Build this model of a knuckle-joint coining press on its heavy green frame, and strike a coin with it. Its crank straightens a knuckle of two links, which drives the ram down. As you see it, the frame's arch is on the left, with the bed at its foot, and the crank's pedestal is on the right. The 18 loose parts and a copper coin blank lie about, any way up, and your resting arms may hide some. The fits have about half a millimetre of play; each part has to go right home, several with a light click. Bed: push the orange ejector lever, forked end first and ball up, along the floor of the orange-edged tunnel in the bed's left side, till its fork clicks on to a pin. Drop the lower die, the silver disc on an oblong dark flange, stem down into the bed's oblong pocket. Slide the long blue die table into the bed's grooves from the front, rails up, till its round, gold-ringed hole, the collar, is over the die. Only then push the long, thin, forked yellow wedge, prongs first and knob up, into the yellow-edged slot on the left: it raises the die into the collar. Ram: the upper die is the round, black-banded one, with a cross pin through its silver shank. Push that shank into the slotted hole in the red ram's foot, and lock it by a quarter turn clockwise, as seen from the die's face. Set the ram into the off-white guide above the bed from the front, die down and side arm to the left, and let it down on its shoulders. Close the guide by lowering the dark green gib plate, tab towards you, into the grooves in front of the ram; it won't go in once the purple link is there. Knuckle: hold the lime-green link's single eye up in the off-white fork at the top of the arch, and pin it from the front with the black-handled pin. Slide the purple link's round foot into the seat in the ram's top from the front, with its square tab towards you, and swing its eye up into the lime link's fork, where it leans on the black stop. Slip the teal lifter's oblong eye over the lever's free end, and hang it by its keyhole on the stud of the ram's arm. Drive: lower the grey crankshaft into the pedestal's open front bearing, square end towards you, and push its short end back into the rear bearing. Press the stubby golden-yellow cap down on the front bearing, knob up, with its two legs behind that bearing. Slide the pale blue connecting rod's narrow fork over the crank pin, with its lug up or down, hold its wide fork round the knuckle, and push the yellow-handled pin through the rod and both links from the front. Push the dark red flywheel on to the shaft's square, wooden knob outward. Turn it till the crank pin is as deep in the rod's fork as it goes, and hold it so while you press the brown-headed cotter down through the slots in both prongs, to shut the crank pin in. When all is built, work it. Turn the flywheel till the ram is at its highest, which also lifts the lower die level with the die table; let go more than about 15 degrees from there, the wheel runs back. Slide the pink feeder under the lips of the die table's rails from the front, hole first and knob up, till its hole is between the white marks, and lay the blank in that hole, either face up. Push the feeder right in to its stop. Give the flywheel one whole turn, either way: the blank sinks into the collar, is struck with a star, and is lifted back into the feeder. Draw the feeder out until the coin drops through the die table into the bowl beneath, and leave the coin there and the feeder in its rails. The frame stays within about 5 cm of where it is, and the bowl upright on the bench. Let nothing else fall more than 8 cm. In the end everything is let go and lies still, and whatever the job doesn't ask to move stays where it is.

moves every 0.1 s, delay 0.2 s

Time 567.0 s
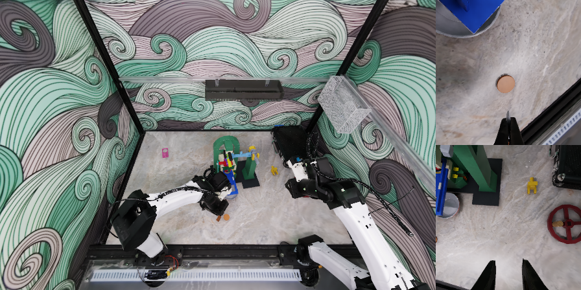C550 R572667337481582554596505527029 L506706321538592491579463451004

R471491512512510504500 L507485508494484487497
R469490512513510505500 L507484509494484487497
R469489512514512507500 L508484509494484487497
R467489510514512507500 L507483509494484487497
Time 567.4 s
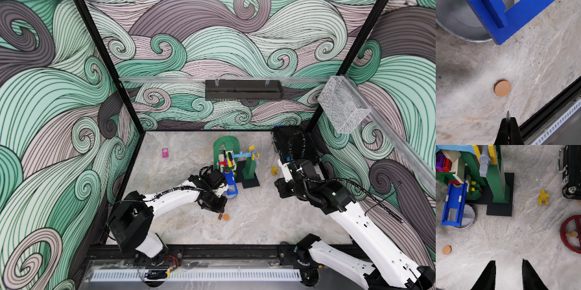C550 R562664338480576562597505524029 L507704323545589492582455466004

R465491507514512509500 L507483509493484487497
R464493505515512510500 L506482509493484486497
R463493503515512511500 L506482509493484486497
R477495504512511509500 L506484506495489489497
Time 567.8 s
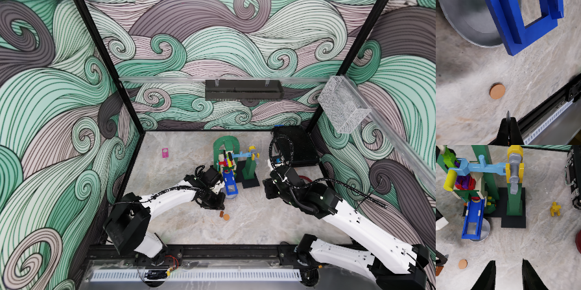C550 R548661338477567570597509523029 L508702325553584494583447482004

R477495502512512510500 L507483507495489488497
R475496498512512510500 L506482508494488488497
R464498492513510511500 L504481510493486487497
R476500496510509508500 L504482508496490489497
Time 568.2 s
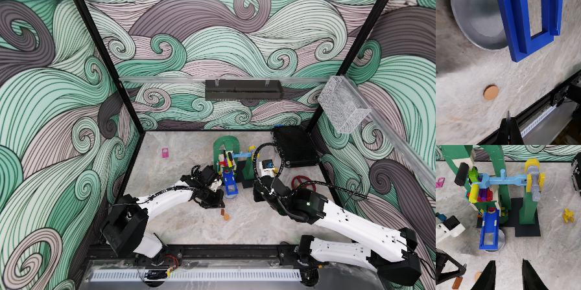C550 R538660336476558578597514519029 L508701326559580495580441495004

R479499496510510509500 L505482507495490488497
R477498494511511510500 L505482507494489487497
R467501488512510510500 L503481508493487486497
R477499492510509508500 L503482507495490488497
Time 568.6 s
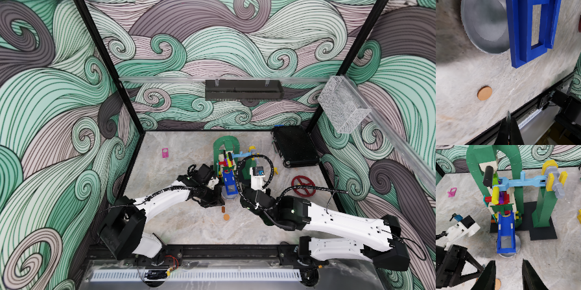C550 R528661332476551583597518517029 L508699328565576497576436508004

R478495493511509510500 L504480507495491488497
R475491492512509512500 L504479508494490487497
R467493487513508512500 L502478509493489486497
R463500488513508511500 L500476509491487484497
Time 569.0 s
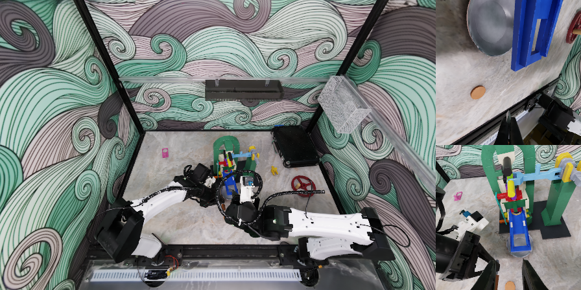C550 R518664327477544587596521515029 L507696330570571499570431520004

R465503492513508511500 L500474510490486483497
R475499496511508510500 L501476508492489485497
R485496505509507509500 L501474508491488484497
R491494512508506508500 L499472508489488482497
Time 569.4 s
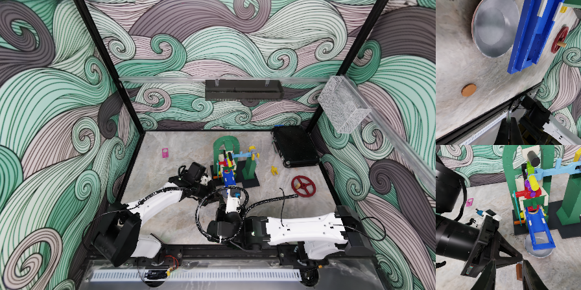C550 R506669323477535591596525514029 L506693332577564502559428537004

R496493511507505506500 L496470508487486480497
R499496508506504503500 L495467509486486479497
R503499506505503500500 L495466507486488479497
R505501505504503498500 L495466505487490480497
